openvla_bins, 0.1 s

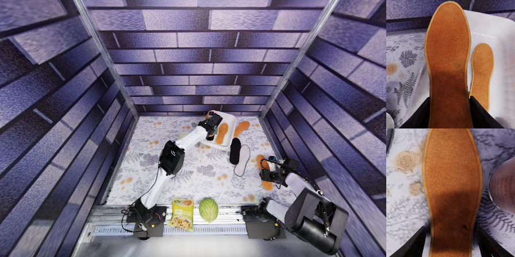R 472 301 766, 5 30 95, 99 11 -9, 72. L 124 -1 879, 15 -6 99, 98 10 -14, 57. Camera 798, 0 -64 -77

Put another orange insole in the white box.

128 128 128 128 128 128 178 129 137 143 121 125 131 144
